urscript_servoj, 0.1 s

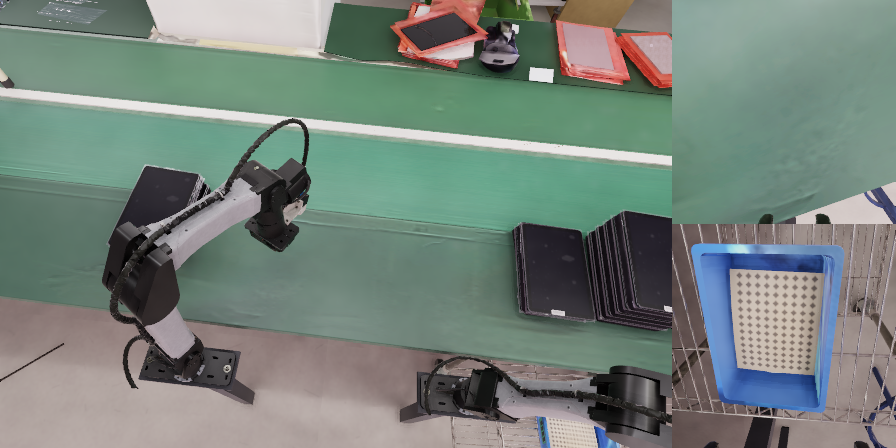R joints -107 112 74 -56 -7 -18, -80 -632 20, 13 3 -99, -99 -1 -13, 60. L joints -32 98 83 -75 0 -4, 261 146 134, 0 1 -100, -47 -88 -1, 20. Camera -120 -15 931, 49 3 -87, 10 -99 2
servoj([-1.8741, 1.9601, 1.2855, -0.9699, -0.1136, -0.3208]) # right
rq_move(91) # right
servoj([-0.5617, 1.7130, 1.4435, -1.3069, -0.0071, -0.0727]) # left
rq_move(201) # left

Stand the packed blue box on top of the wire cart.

servoj([-1.8710, 1.9393, 1.2829, -0.9626, -0.1108, -0.3107]) # right
rq_move(92) # right
